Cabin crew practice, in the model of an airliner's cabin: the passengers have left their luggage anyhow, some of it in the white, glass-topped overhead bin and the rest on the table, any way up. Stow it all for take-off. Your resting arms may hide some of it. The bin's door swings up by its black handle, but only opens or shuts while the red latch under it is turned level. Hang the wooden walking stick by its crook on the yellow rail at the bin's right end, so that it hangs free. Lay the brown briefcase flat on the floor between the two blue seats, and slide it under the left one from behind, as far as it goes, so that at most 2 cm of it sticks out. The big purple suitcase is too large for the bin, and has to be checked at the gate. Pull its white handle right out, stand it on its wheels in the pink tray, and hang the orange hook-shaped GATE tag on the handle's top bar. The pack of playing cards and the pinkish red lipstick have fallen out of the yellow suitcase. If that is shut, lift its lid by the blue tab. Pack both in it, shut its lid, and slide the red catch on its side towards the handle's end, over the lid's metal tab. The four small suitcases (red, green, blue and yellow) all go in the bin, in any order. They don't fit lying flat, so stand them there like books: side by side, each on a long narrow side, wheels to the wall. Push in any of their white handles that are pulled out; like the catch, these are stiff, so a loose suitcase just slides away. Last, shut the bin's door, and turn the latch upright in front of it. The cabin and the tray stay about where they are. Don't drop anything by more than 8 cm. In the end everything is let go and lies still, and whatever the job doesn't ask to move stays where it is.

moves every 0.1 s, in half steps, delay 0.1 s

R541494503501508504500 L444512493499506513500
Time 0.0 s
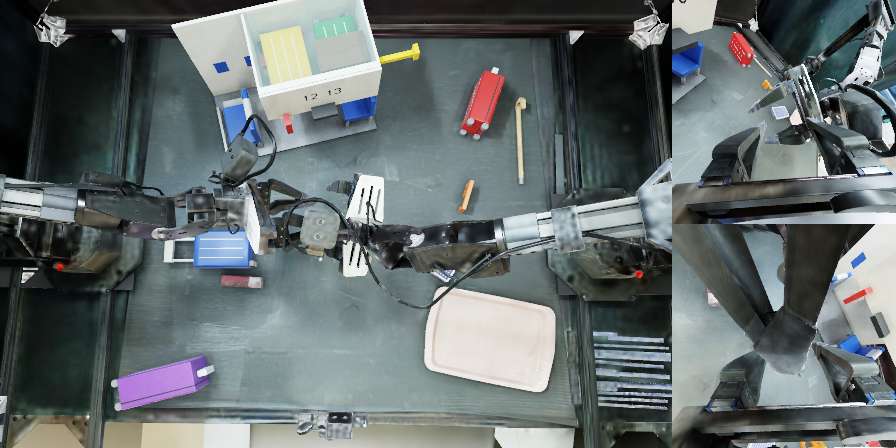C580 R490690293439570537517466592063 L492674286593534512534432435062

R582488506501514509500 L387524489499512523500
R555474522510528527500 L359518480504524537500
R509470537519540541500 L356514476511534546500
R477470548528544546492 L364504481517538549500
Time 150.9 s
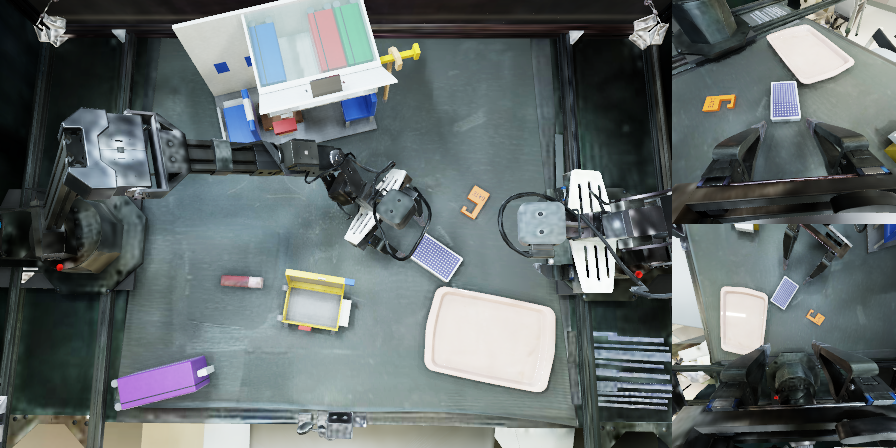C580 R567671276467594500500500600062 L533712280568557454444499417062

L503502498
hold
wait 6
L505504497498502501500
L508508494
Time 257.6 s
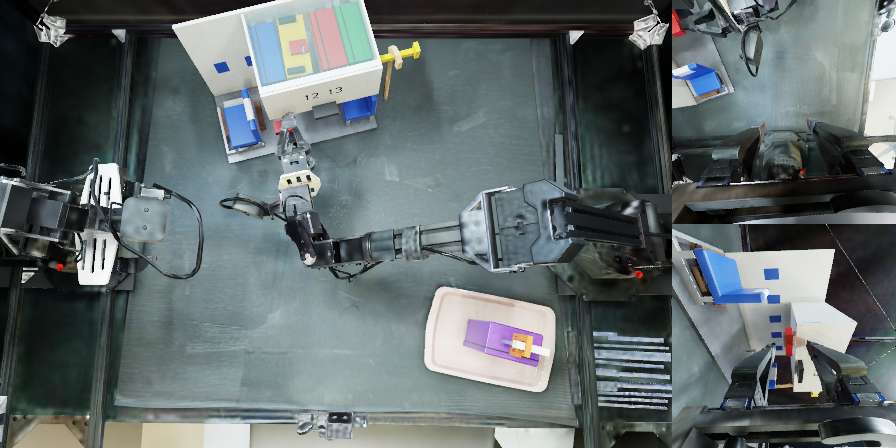C580 R476681328472501596500400501046 L431670277529596501501501400062

hold
hold
hold
R501500502500500500461
R500500500501500502461
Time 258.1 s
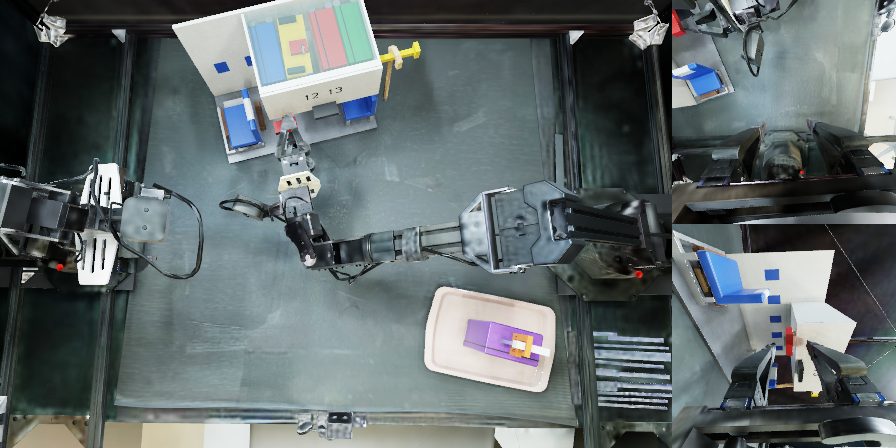C580 R476681327472501596500400501039 L431670277529596501501501400062

R501500502501500502475
R500498500501500502494
R501494502
R501494502
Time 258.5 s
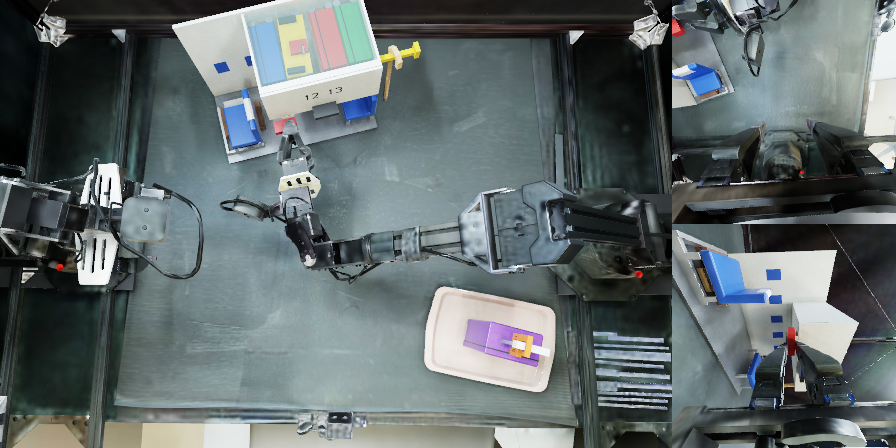C580 R476682327472502596499400502010 L431670277529596501501501400062

hold
R500496500489500544500
R501494502479502588500
R501496502472502610500
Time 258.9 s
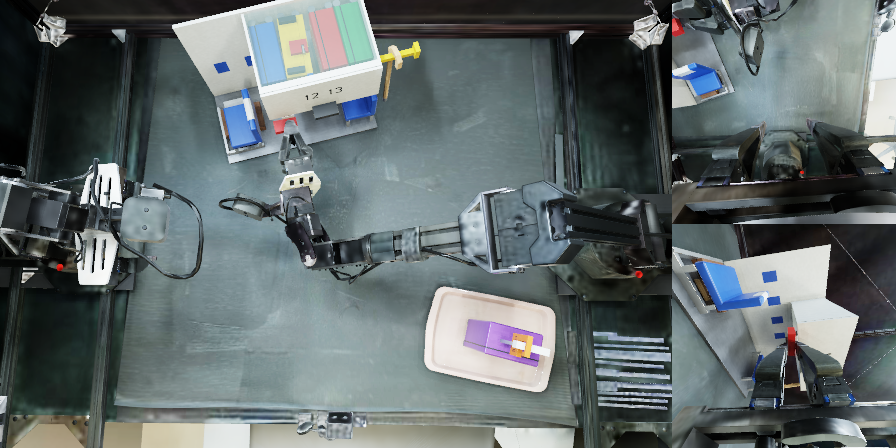C580 R476682327472500596517402505010 L431670277529596501501501400062

R500496500470500614500
R501496502470500614500
R501496502470500614500
R501494502469500615500
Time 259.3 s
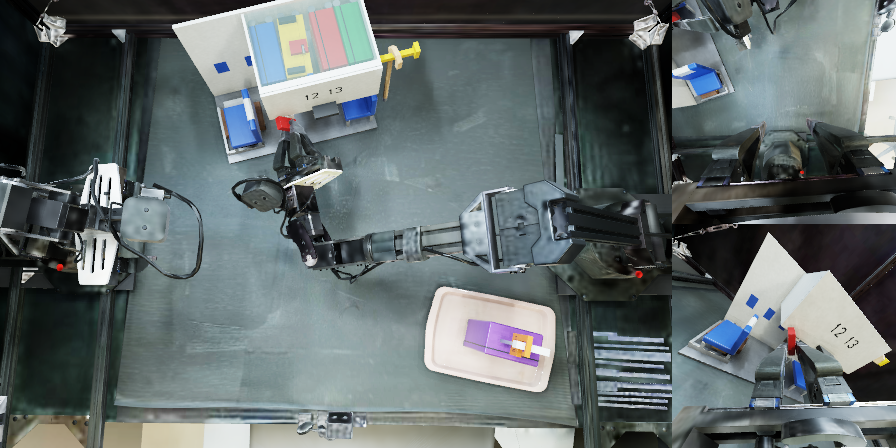C580 R478683328473496596579442520010 L431670277529596501501501400062

R501494502469500615500
R502494503479500571500
R503494500491500526500
R501494502
